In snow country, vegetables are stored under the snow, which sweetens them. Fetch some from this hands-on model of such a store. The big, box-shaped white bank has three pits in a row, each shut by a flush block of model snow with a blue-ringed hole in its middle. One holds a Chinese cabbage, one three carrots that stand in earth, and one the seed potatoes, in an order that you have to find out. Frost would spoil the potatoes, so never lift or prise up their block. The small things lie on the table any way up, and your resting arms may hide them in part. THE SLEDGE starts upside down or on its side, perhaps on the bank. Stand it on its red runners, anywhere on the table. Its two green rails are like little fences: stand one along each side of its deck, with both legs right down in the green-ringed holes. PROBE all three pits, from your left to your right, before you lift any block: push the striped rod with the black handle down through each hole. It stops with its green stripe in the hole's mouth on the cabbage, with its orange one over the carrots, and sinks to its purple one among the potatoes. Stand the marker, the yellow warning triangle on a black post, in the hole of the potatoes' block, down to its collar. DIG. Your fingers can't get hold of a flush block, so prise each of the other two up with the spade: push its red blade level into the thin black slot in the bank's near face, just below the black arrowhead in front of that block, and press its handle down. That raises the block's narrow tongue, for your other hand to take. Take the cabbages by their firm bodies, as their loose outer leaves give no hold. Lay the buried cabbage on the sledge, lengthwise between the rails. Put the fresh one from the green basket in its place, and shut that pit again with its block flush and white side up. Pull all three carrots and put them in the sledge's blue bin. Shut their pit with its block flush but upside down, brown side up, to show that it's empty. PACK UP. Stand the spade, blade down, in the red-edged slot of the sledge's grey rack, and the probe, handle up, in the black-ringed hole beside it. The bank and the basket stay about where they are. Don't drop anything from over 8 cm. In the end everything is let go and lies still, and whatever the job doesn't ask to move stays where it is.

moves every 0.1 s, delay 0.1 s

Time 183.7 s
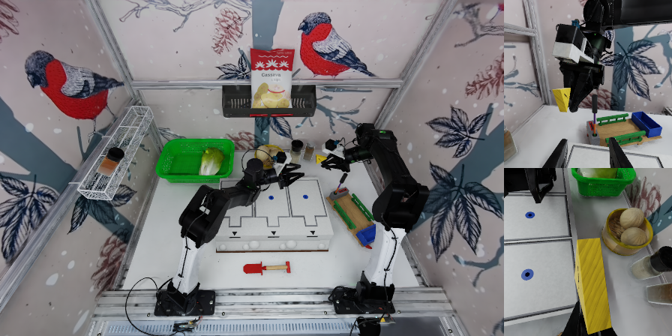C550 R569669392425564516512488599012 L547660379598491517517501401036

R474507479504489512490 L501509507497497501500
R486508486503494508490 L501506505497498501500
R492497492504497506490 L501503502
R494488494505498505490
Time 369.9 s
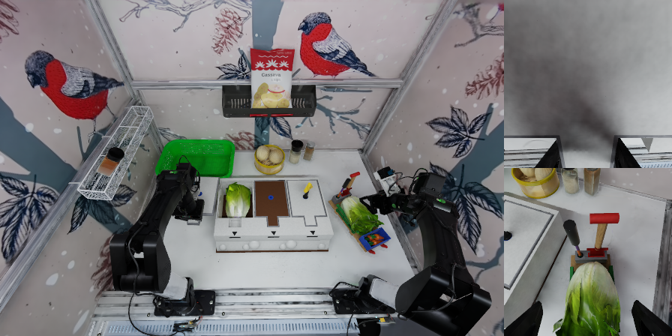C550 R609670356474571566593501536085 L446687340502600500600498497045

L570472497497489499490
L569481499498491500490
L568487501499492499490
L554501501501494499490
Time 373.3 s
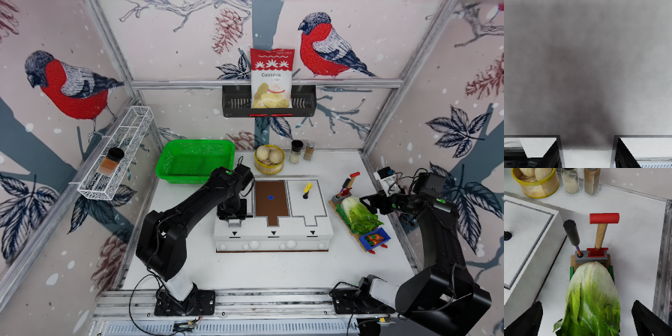C550 R609670356474571566593501536085 L481689340502600499600498501045

hold
L500501501
L500503501499500501490
L501504501
L501505501
L501506501498500502490
L500508501498500502490
L500509502497500502490
L500510502497500502490
L500512502498500502490
L499514501
L499513501
L500510501
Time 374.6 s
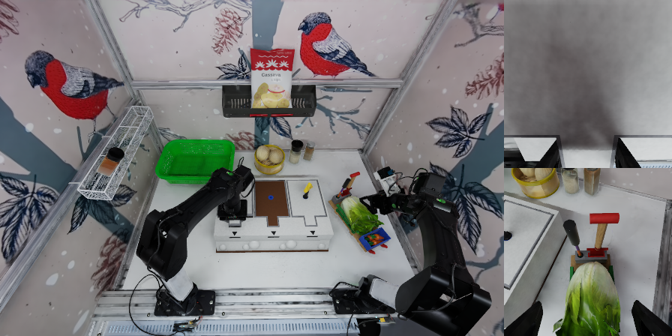C550 R609670356474571566593501536085 L481691340501600498600499501046

L501506503
L500506503
L500506502
L500506502
L500506502
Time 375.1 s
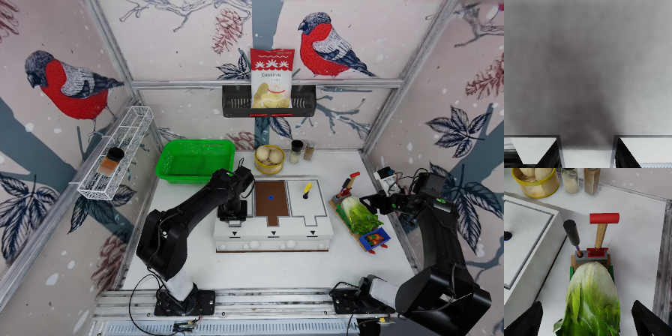C550 R609670356474571566593501536085 L481692340501600498600499501046

L500505502
L500502501
hold
hold
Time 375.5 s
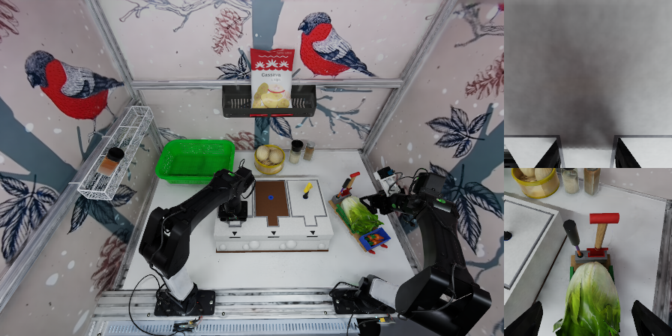C550 R609670356474571566593501536085 L481693340500600496600500501046

hold
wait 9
L500499501501500500514
L500499501501500500514
L500499500500500500513
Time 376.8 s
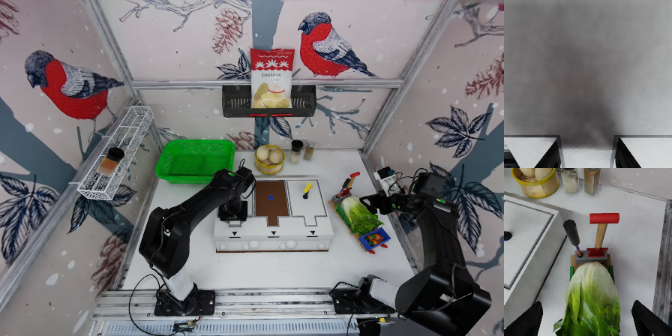C550 R609670356474571566593501536085 L482693341500600497600500501052

hold
L499500498
L499501497
L496492493497500501500
L493483489495500503500
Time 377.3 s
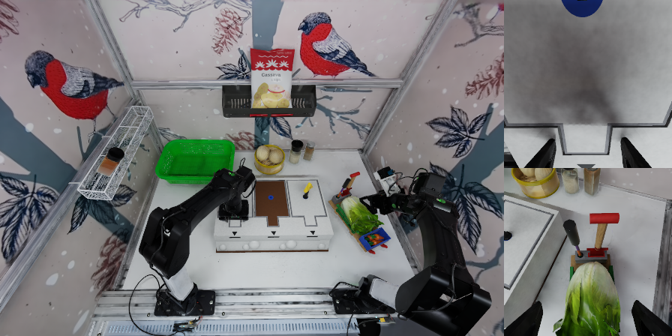C550 R609670356474571566593501536085 L482693341500600498600500501058

L492467495499504501500
L491456502503508499500
L472455516515517496516
L453456526526525494516
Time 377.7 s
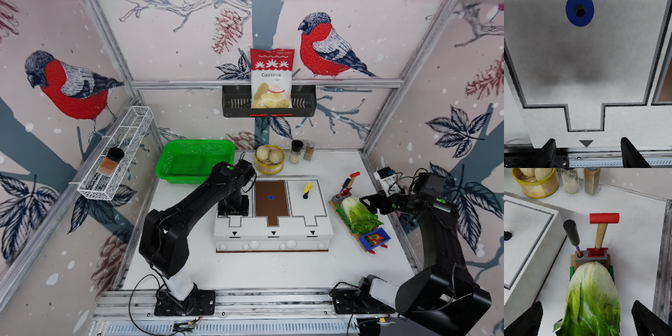C550 R609670356474571566593501536085 L482683343502600501600498497061

L435464528533526495524
L432473528536527496516
L444484524532524498513
L455490523528522499505
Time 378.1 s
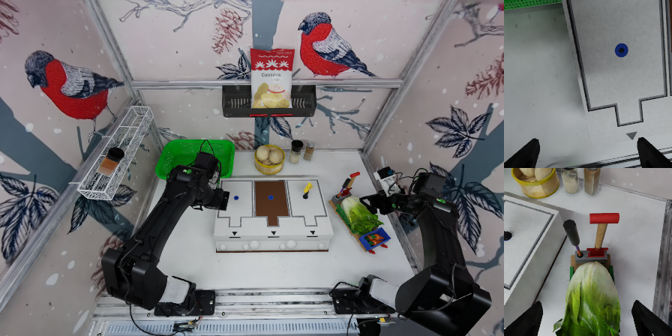C550 R609670356474571566593501536085 L460672348509595529598496482089

L470494518520516499500
L478497512515511499500
L490497509510508499500
L498498506507507499500
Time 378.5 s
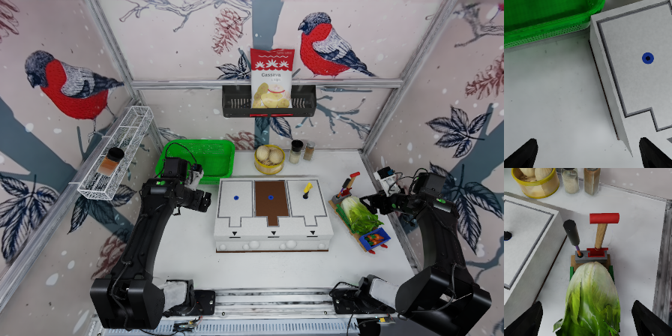C550 R609670356474571566593501536085 L447671351512589543596500473092

L503498506506506498500
L503499505505504498500
L503499505504503498500
L502499504504503498500
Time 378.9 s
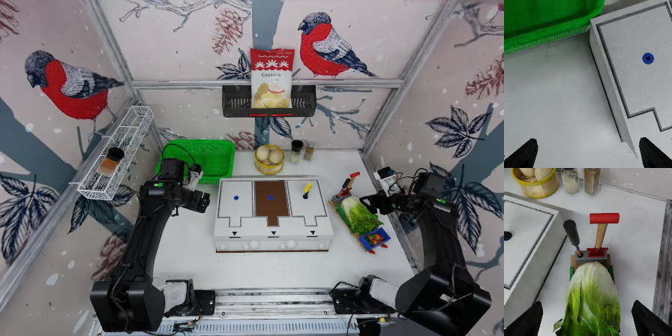C550 R609670356474571566593501536085 L447670351514588545595500470092

L502499504503502499500
L501499502
L501499502
hold
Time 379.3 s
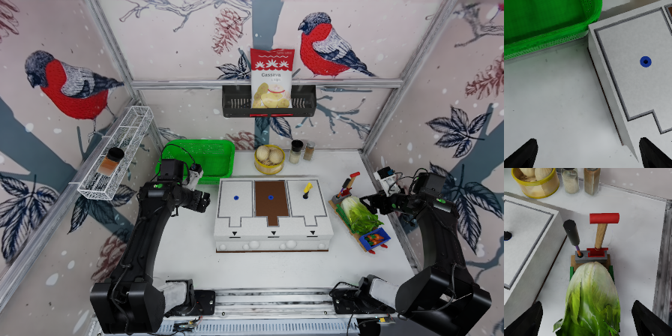C550 R609670356474571566593501536085 L447670352516587547595500468092

hold
hold
hold
hold
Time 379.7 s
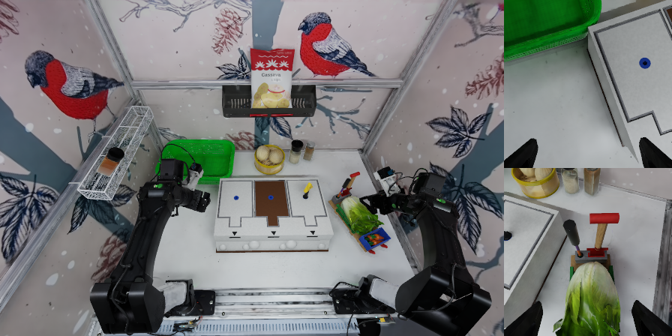C550 R609670356474571566593501536085 L447670353516587547595500468092

hold
hold
hold
hold
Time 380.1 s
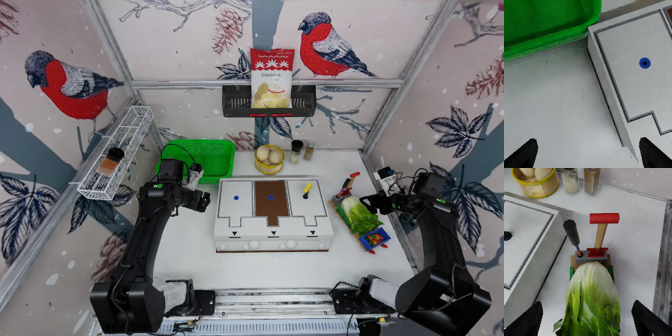C550 R609670356474571566593501536085 L447670353516587547595500468092

hold
hold
hold
hold
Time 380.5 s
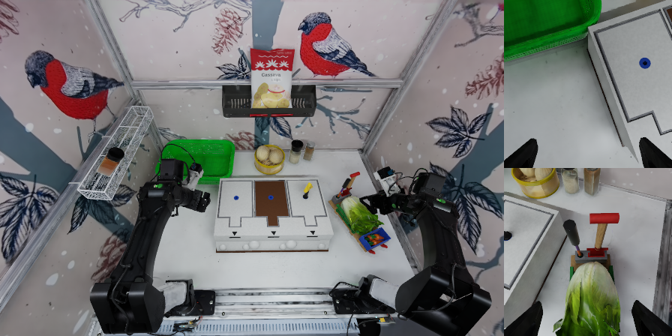C550 R609670356474571566593501536085 L447670353516587547595500468092

hold
hold
hold
hold
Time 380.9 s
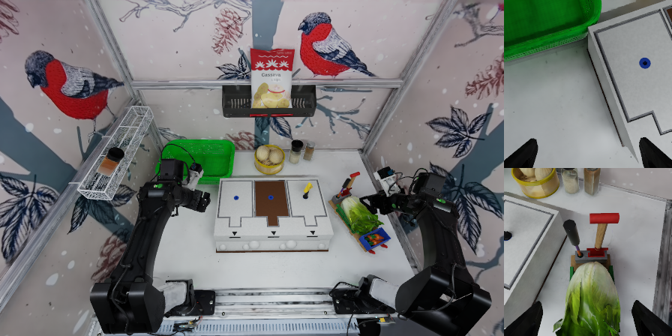C550 R609670356474571566593501536085 L447670353516587547595500468092

done
